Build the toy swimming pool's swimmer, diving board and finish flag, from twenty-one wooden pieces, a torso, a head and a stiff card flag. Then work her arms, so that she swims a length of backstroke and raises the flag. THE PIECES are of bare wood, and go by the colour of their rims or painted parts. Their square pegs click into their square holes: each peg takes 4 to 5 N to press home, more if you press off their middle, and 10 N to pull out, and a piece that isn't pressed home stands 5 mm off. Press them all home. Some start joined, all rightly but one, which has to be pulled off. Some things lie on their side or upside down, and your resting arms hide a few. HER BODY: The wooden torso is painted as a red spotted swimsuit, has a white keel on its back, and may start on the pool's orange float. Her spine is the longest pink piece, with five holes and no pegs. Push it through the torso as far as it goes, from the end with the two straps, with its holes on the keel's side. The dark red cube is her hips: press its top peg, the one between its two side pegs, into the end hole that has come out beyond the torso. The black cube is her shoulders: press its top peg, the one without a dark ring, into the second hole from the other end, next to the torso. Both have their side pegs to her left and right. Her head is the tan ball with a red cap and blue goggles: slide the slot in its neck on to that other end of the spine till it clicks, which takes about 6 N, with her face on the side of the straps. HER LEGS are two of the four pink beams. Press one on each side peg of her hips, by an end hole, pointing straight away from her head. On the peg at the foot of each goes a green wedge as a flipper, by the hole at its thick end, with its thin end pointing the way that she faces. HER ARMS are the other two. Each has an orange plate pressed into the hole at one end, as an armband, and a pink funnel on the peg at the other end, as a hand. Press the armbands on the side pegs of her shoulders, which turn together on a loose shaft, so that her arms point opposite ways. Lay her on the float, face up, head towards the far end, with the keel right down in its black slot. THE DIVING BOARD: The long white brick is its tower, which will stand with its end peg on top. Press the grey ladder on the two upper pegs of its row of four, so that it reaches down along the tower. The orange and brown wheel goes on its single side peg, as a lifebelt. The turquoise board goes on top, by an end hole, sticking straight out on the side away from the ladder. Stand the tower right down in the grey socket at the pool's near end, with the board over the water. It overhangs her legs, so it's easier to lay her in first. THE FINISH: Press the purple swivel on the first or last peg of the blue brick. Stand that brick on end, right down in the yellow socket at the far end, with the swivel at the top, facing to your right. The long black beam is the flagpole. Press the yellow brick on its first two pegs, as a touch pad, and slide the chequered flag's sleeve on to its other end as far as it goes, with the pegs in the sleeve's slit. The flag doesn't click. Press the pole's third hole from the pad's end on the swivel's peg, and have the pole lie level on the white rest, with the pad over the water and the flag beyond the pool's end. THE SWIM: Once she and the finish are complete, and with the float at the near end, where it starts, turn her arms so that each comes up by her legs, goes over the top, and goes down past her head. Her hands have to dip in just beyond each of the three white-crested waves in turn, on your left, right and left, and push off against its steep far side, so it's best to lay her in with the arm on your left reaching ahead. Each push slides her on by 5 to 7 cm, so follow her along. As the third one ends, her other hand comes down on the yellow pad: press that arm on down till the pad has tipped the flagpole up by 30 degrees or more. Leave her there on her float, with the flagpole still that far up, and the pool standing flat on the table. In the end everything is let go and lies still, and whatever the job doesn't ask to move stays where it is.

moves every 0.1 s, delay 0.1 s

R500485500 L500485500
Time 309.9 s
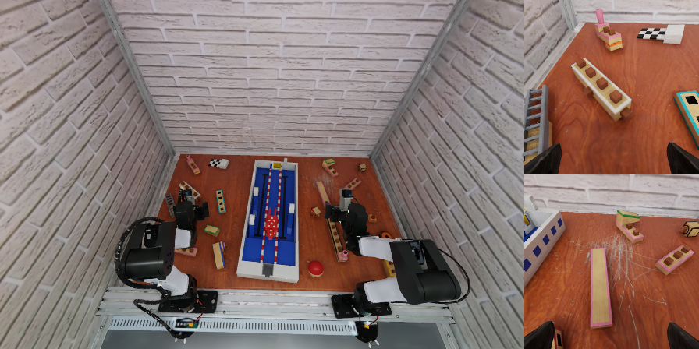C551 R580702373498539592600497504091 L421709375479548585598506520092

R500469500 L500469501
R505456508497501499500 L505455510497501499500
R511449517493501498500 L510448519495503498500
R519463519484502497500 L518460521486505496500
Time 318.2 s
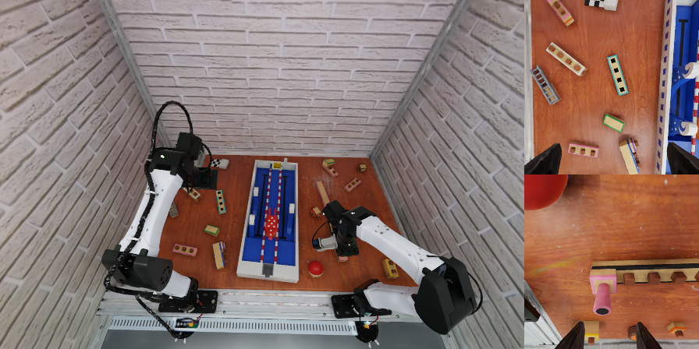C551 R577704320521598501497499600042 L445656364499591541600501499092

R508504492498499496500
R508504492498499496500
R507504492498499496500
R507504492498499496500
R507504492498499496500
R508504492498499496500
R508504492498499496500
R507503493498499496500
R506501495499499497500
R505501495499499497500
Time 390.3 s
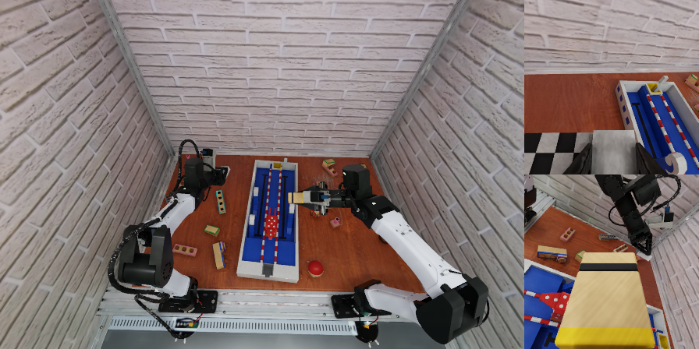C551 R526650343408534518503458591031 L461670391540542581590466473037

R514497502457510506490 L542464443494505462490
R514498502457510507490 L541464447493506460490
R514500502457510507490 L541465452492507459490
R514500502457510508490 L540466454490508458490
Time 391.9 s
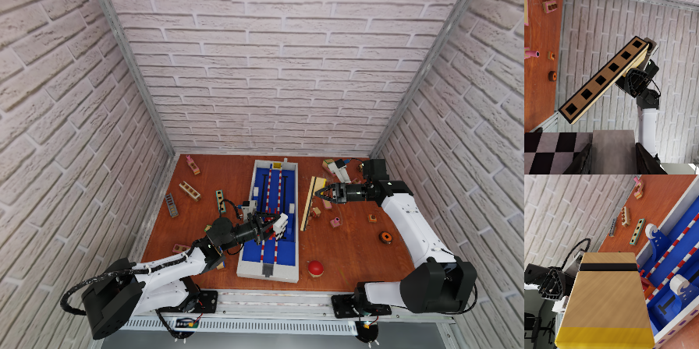C551 R544654351408534520540581544031 L517661324595495531489402518037

R512519502460510514490 L511502470497491489490
R510518501463510514490 L504502480499489491490
R507515499469508513490 L497497494500488492490
R505512498474506512490 L495493503501489492490
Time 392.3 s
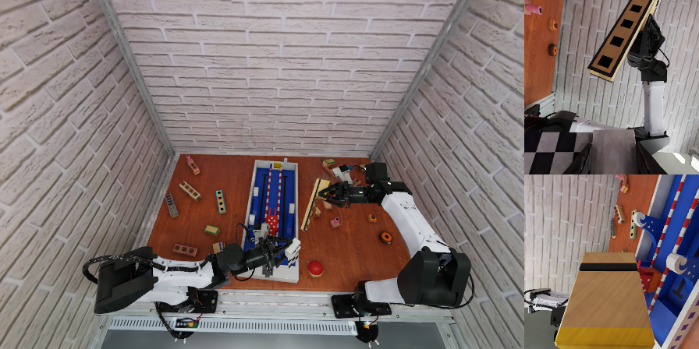C551 R548661352408533521536593510031 L523667311595493531486403521037

R503507498480504511490 L493489507501491493490
R502506498484503510490 L495490506501494494490
R500504496488502509490 L496491505501495495490
R499503494490502508490 L498494505501496496490
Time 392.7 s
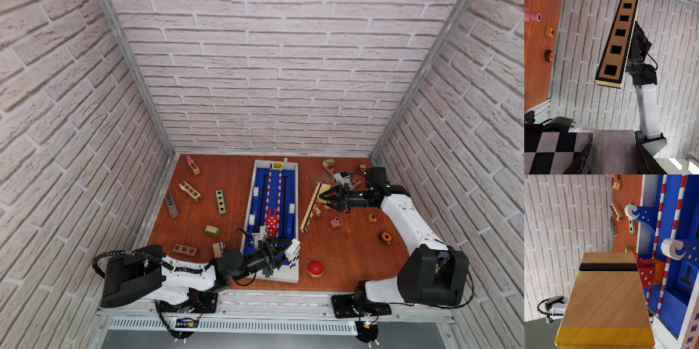C551 R549664351407532521531595495031 L523667312593490536481404520037

R497499493493501507490 L499495507501497497490
R496495491496500506490 L499494509501497497490
R496491491498500506490 L500492509501498497490
R497491492499500506490 L500490510501498497490
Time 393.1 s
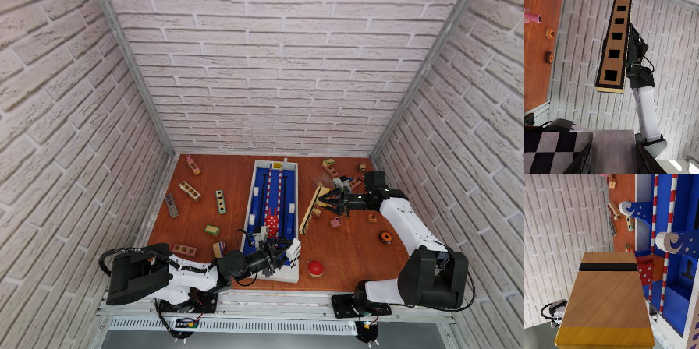C551 R549665350407531522530595491031 L523668313592490537482404520037

R496493492498499505490 L501488510501498497490
R496494493498498505490 L502486508501499496490
R496495494498498505490 L502485506501499496490
R497495495498498505490 L501486505501499496490
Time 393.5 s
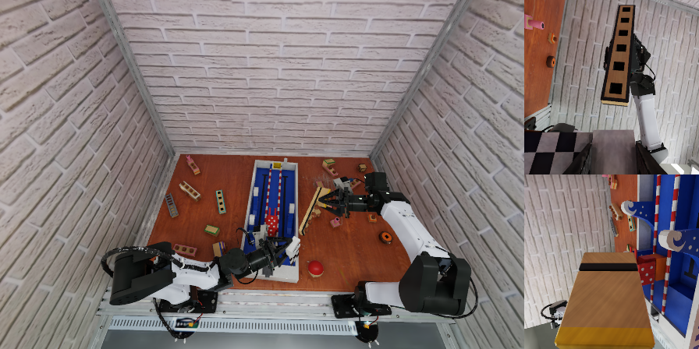C551 R548665349407531522529595491031 L523669315592491538482404520037

R497495495498498505490 L501485504501499496490
R497494495498498505490 L501485504501499496490
R497494495498498505490 L501485504501499496490
R497494495498498505490 L501486504501499496490
R497494495498498505490 L500486504501499496490
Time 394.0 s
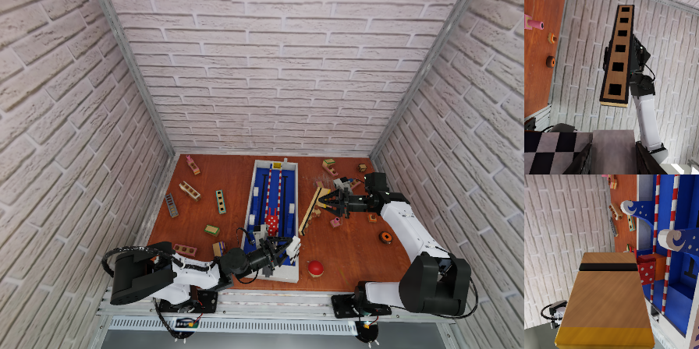C551 R548665349407531522529595491031 L524668315592490538482404520037

R497494495498498505490 L500488503501500496490
R497495495498498504490 L500490503501500497490
R498496496499499503490 L500490502501500497490
R499498497 L500491502
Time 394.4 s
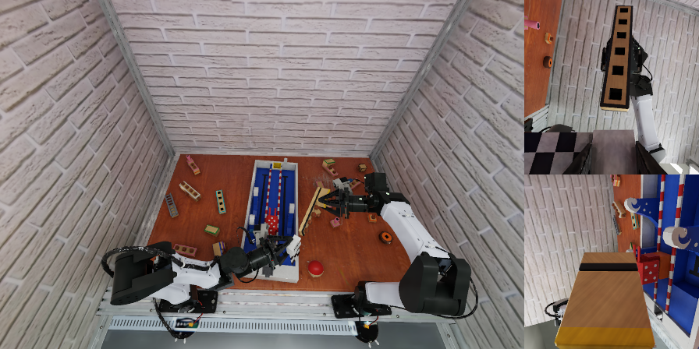C551 R548664348406528521526596490031 L524668315592490538481404519037

R499499498 L500491502
L500491502
L500490502
L500491502
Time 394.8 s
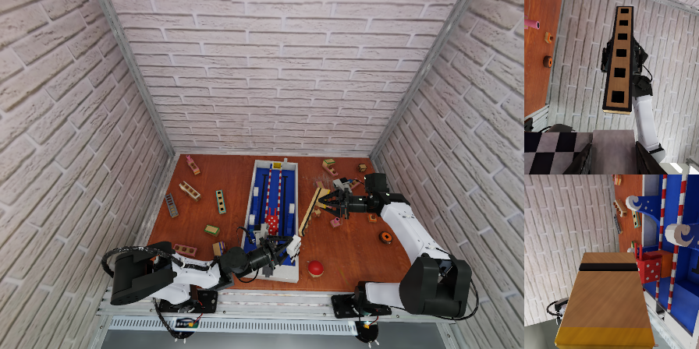C551 R548664348406528521526596490031 L524668315592489538481404519037

L500491502
L500492501
L500492501
L500492501
L499492501
L500492501
L499493501
L499493501
L499493501
L499493501
L500495503501499497490
L501497505501499496490
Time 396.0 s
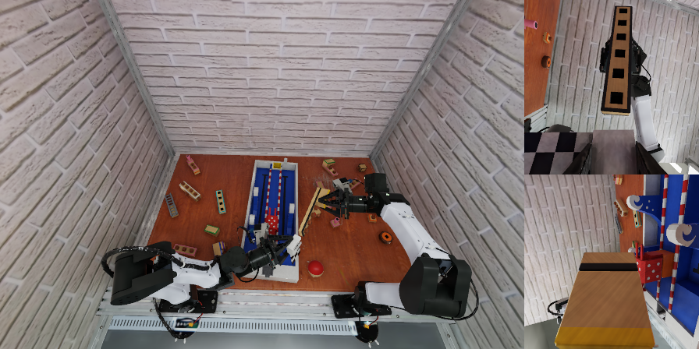C551 R548664348406527521525596490031 L524667315592489538480404519037

L502498507501499497490
L503497508
L503492508501500497490
L503492505500500497490
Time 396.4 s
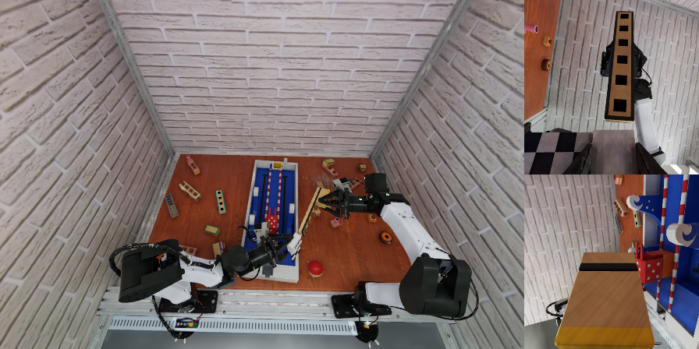C551 R548664348406527521525596490031 L525667318591487539479404518037

L502495503
L501497501
L500498500
L500498500
L500498501
hold
L500498501
L500498501
L500498501
L500498501
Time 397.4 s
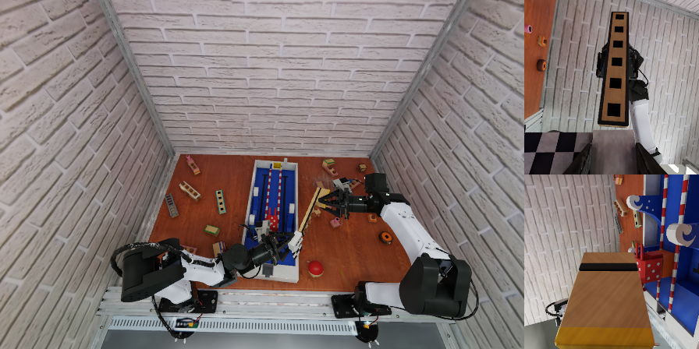C551 R548664348406527521525596490031 L525667318591486539478404518037

L500498500
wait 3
L501499502
L501498504
R500500499499499501490 L502498505
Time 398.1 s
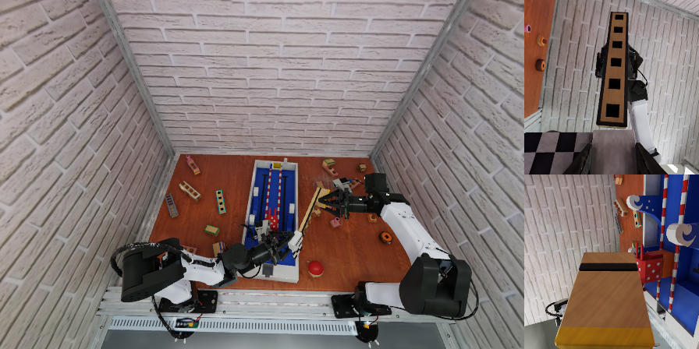C551 R548664348406527521525596490031 L525666319591486539477404519037

R499499498 L502500506500499500490
R499499497 L502502505
R498500497498499501490 L501503505
R498500497 L500503505
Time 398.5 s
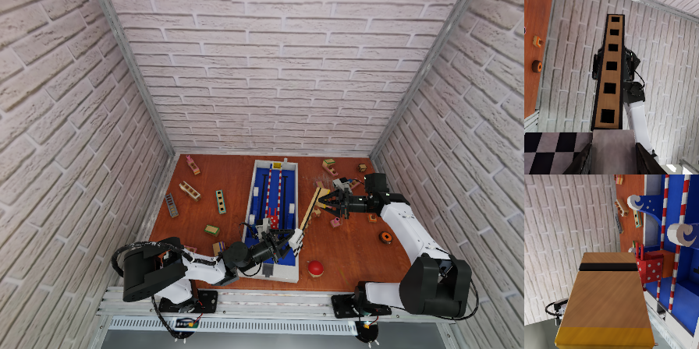C551 R548663348406527521525596490031 L525665320591485539476405518037

R498500496497499501490 L500502505500498501490
R498500496497499501490 L500502505
R498500496497499501490 L500502505
R498500496497499501490 L501503504
R499500496497499501490 L502503503
R499500497497499501490 L504505502
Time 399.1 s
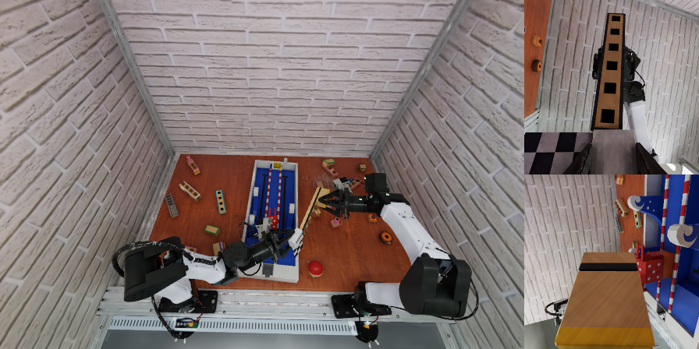C551 R548663348406527521525596491031 L525665320591484539476405518037

R498500497497499501490 L505506501499499502490
R498499496497499501490 L506507500
R498498496496499502490 L507509500499499503490
R498498496496499502490 L507510499499500504490
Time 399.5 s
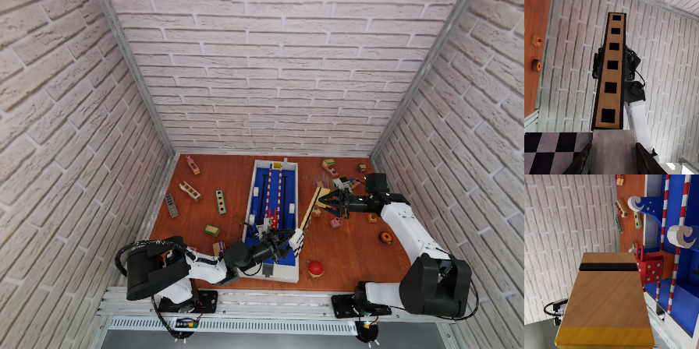C551 R548663348406527521525596491031 L526666320591484538476405518037

R497497496496499502490 L505511500499500504490
R497497496496499503490 L505511500499500504490
R497497496495499503490 L505512500498500505490
R497497495495499503490 L505512500498499505490
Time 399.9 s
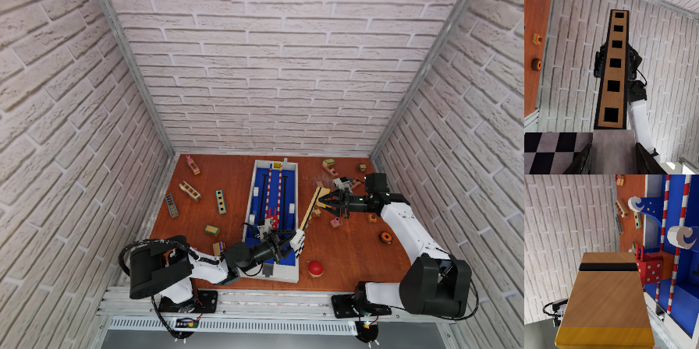C551 R548663348406527521525596492031 L527666320591484538476405518037

R497497495495499503490 L505512500498500505490
R497497495495498503490 L505511501499497505490
R497497495495498503490 L505511502499495504490
R497497495495499503490 L504510502500492504490
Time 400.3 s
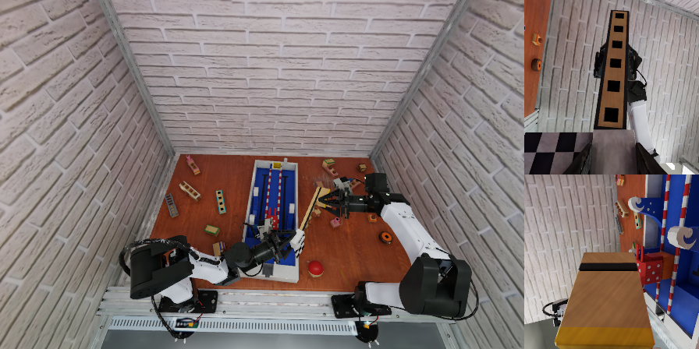C551 R548663348406527521526596493031 L527666320591484539475405518037

R497497495494499503490 L504509503501490503490
R497498495494499503490 L503507504502489503490
R497498495494499502490 L503506505502488503490
R497499495494499502490 L501504506502490503490
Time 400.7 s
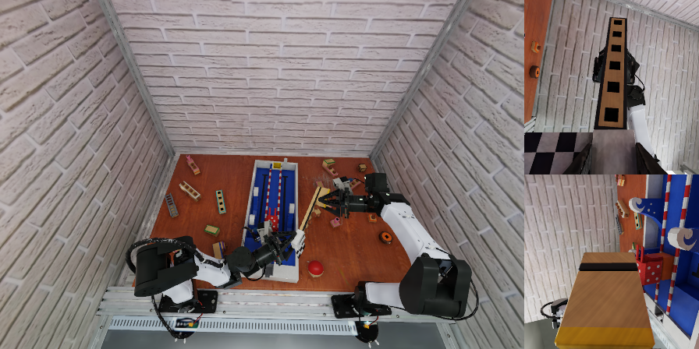C551 R548663348406526521526596494031 L527667319587483546473405516037

R497499494494499502490 L500502507501492502490
R497500494494499502490 L499501508501494502490
R498501495494499501490 L499500507501495501490
R498501495494499501490 L500500506502495501490
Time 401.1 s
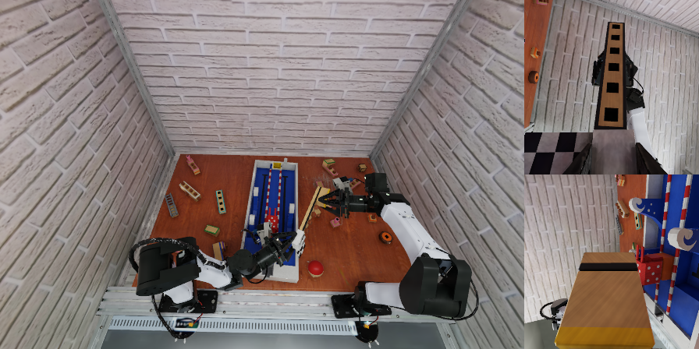C551 R548663348406526521526596494031 L527667319586483549472405515037

R498500495494499502490 L500500506502496501490
R498500495494499502490 L500500506501496501490
R498500495494499502490 L500500505501496502490
R498500495494499502490 L500500506501496502490
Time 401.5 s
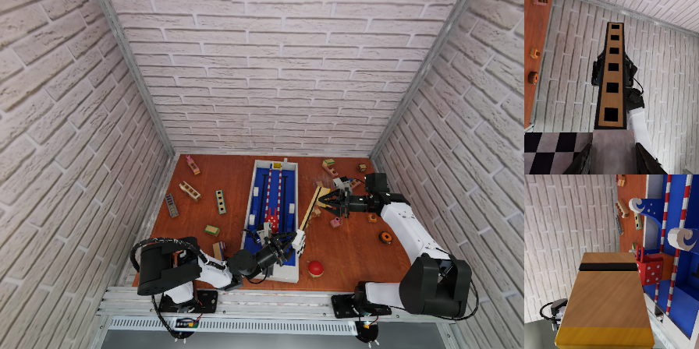C551 R548663348406526521526596494031 L527667319585482549472405514037

R498501495494499502490 L500500506501496502490
R498500495494499501490 L500500506501496502490
R498500496495499501490 L500500505501496502490
R498500496495499501490 L499500503501497501490
R498500497496500501490 L498500501501497501490
R499500498496500501490 L498500499500498501490
R499500499497500501490 L497501497
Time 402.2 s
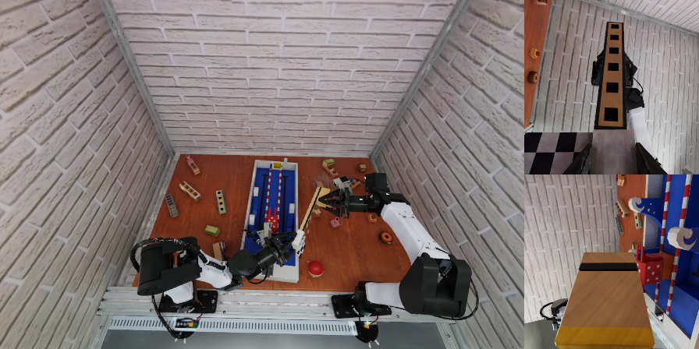C551 R548663348406527521526596493031 L527667319585482549472405514037

R500501499497500500490 L496501496500499501490
L495501495
L495502496
L495502497
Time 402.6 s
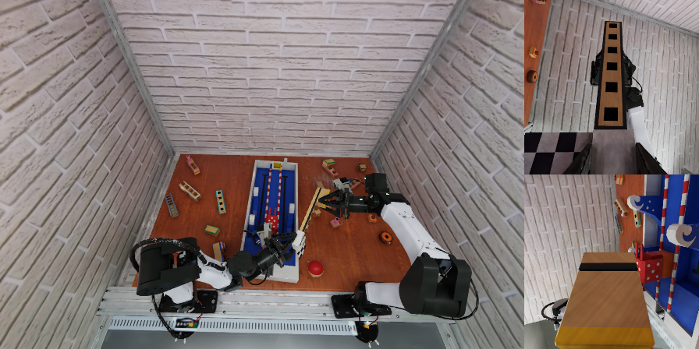C551 R548664347406527520525596490031 L527666318585481549471405514037

R500499502 L493503499501501502490
R500499502 L492504500502504503490
R500499503 L492504500502506504490
R501498504 L492505501502506504490
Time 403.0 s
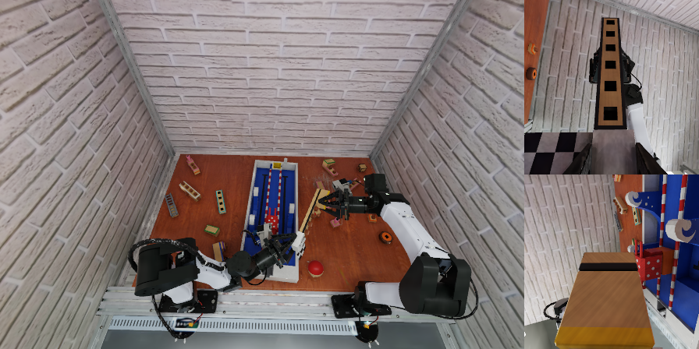C551 R547664347406527520525596488031 L527666318587481545472405514037

R501498504 L493506500501505504490
R501498504 L494507499501505505490
R501498504 L495508499500503505490
R501498504 L495508499499501504490
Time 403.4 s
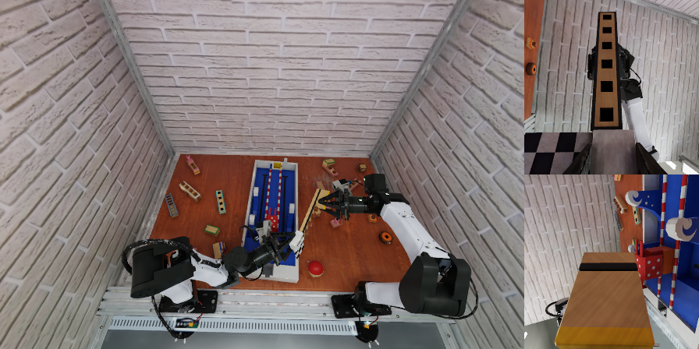C551 R547664346406527519525596487031 L526665318590481540473405513037

R501498505503501499490 L496509499499500504490
R501498505503501499490 L496510500499500504490
R501498505503501499490 L496510500499500504490
R501498505503501499490 L496510500499500504490
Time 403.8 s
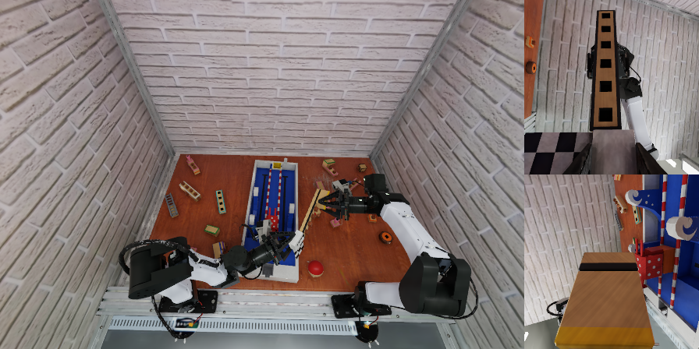C551 R547664346406527519525596487031 L526665318590481540474405513037

R501498505503501499490 L496510500499499504490
R501498505503501499490 L496510499499499504490
R501498505504501499490 L496510500499499504490
R501498505504501499490 L496510500499499504490
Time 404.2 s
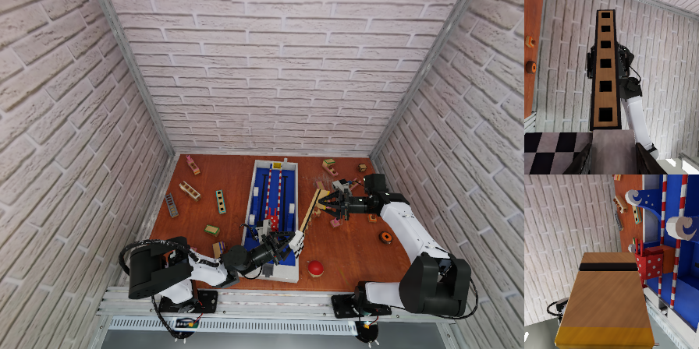C551 R547664346406527519524596487031 L526665318590481539473405513037

R501498505504501499490 L496510500499499504490
R502499504504501499490 L496510500499499504490
R502499504504501499490 L496510499499499504490
R502499504504501499490 L497509500499499503490
